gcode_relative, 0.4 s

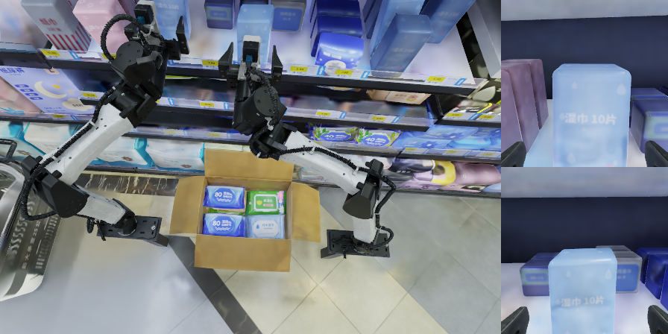R 344 0 504, 98 -2 20, -2 -100 -1, 93. L 435 232 493, 99 0 16, 1 -100 -2, 93. Camera -149 -21 966, 39 1 -92, 7 -100 2

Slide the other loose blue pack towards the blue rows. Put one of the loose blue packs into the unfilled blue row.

T1 G91 G1 X8.6 Y1.2 Z-0.3 A-0.1 B0.0 C0.2 S93.8
T2 G91 G1 X10.0 Y0.5 Z-0.6 A-0.3 B-0.1 C-0.2 S93.8
